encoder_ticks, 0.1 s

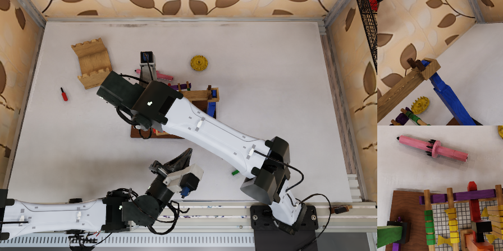R joints 61 122 125 -68 32 51, 318 81 226, 63 5 -78, 5 -100 -2, 10. L joints -86 73 27 40 -52 25, 154 -16 228, 83 -56 -6, -51 -70 -50, 0. Camera 7 -18 856, 33 0 -94, 0 -100 0
2738,3441,3471,1271,2407,2628,10,1066,2883,2355,2507,1453,2334,0

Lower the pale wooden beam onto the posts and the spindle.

2738,3441,3471,1272,2407,2628,0,1066,2883,2355,2507,1453,2334,0
